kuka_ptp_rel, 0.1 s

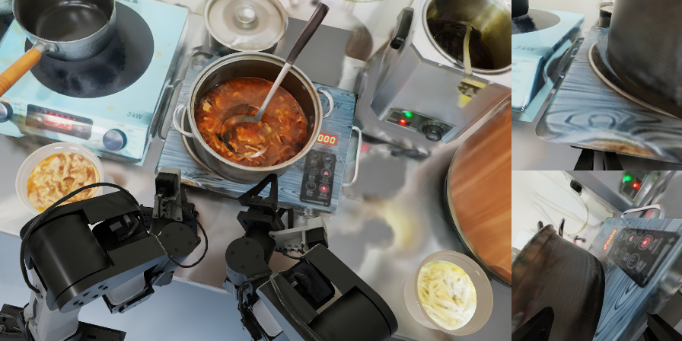R joints 48 111 20 80 59 66, 322 -78 100, 97 -19 -11, -20 -51 -83, 83. L joints -43 110 12 75 -45 -24, 310 108 49, 96 7 -29, 10 -99 10, 10. Camera 11 6 872, 41 -4 -91, 21 -97 13

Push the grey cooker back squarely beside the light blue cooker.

R: PTP_REL {A1 -0.03, A2 0.01, A3 0.14, A4 -0.32, A5 0.20, A6 -0.12}
R: GRIP(82.4)
L: PTP_REL {A1 0.15, A2 -0.12, A3 0.04, A4 -0.41, A5 0.19, A6 -0.18}
L: GRIP(8.7)
